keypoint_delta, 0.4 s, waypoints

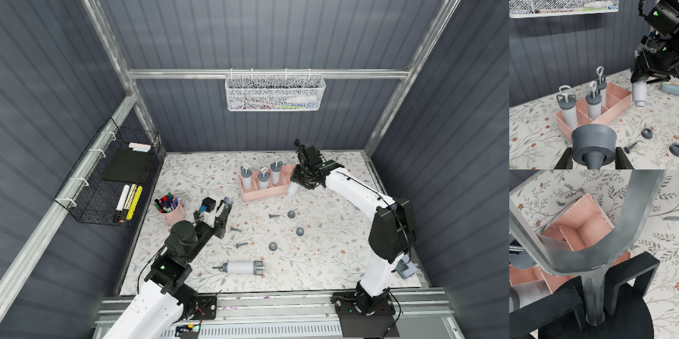R 183 736 568, -13 83 54, 90 33 -29, 43. L -97 617 366, 50 10 86, 86 3 -50, 31. Camera 900, 0 77 64, 100 0 0

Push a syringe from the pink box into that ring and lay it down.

R527487482467520431421519413 L540522519519524471548524472
